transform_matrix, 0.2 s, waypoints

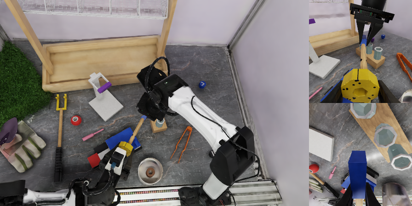R 301 -74 134, 5 23 -97, -48 -85 -23, 17. L 169 6 132, 88 -44 -16, -45 -89 -4, 48. Camera 5 -6 865, 42 -13 -90, -6 -99 11
right matrix: 0.878 -0.476 0.051 0.301 -0.474 -0.849 0.233 -0.074 -0.067 -0.229 -0.971 0.134; gripper: 0.017
left matrix: 0.130 -0.451 0.883 0.169 -0.108 -0.892 -0.440 0.006 0.986 -0.038 -0.164 0.132; gripper: 0.048

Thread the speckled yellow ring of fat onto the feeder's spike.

right matrix: 0.885 -0.466 -0.012 0.286 -0.447 -0.856 0.259 -0.065 -0.131 -0.223 -0.966 0.135; gripper: 0.000
left matrix: 0.122 -0.472 0.873 0.189 -0.067 -0.882 -0.467 -0.016 0.990 -0.001 -0.139 0.140; gripper: 0.042
